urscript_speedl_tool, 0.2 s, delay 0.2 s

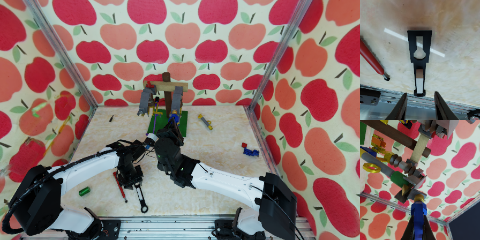R -30 466 382, 9 0 100, -46 -89 4, 10. L -209 735 221, 12 97 -23, 90 0 44, 38. Camera 798, 0 76 65, 100 0 0

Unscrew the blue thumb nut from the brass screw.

speedl(in_tool([0.000, 0.000, 0.000, 0.00, 0.00, 0.00]), a=5) # right
rq_move(106) # right
speedl(in_tool([0.000, 0.000, 0.000, 0.00, 0.00, 0.00]), a=5) # left
rq_move(155) # left
